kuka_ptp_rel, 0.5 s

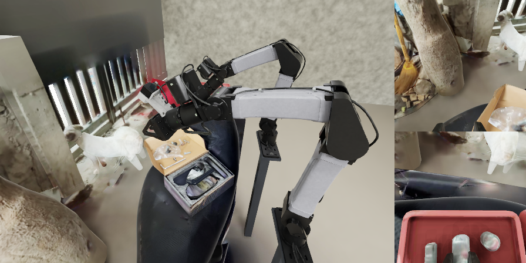R joints -21 81 55 -24 -6 -20, 363 -339 139, 63 -11 -77, -1 -99 13, 14. L joints -18 84 74 -20 0 0, 434 96 276, 83 -25 -50, -30 -95 -2, 27. Camera 235 607 625, 9 -82 -56, -99 -11 0

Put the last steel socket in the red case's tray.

R: PTP_REL {A1 0.10, A2 -0.96, A3 1.95, A4 -3.33, A5 0.18, A6 0.37}
R: GRIP(25.6)
L: GRIP(28.2)
